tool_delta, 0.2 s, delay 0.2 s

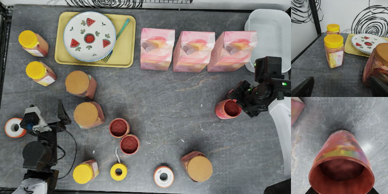R 332 785 106, -4 100 4, 72 5 -69, 56. L -318 757 86, -19 23 96, 98 -3 20, 90. Camera 865, 1 99 15, 100 -1 0

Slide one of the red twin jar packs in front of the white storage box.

R558527501492507547499
